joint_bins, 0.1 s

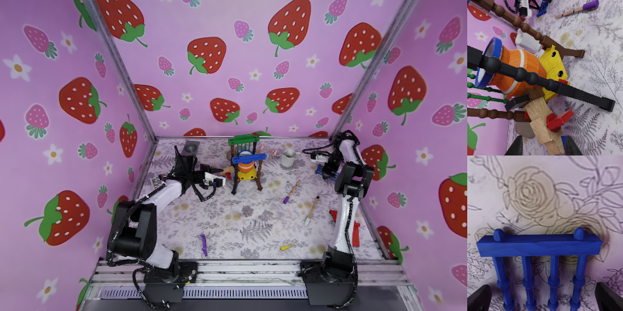R joints -18 151 138 -77 -1 -75, 480 -460 13, 0 0 -100, 83 -55 0, 90. L joints -9 87 50 -4 45 89, 360 120 164, 40 -80 -45, -66 9 -75, 36. Camera -124 55 882, 64 0 -77, 0 -100 -1

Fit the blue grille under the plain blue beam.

128 128 129 127 127 127 136 128 128 128 128 128 128 97
